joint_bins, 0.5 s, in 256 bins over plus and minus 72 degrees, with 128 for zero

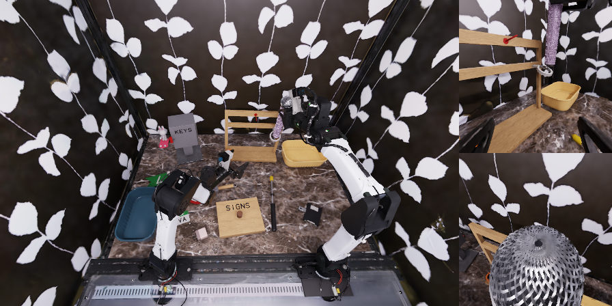R joints 12 97 100 -19 -8 -4, 507 -170 385, 90 34 -28, 36 -93 3, 35. L joints -28 117 47 83 20 -3, 421 12 183, 66 -73 18, -74 -67 0, 94. Camera -131 74 873, 64 -2 -77, -1 -100 1

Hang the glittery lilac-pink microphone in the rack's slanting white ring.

128 122 107 164 129 125 66 128 128 128 128 128 128 255
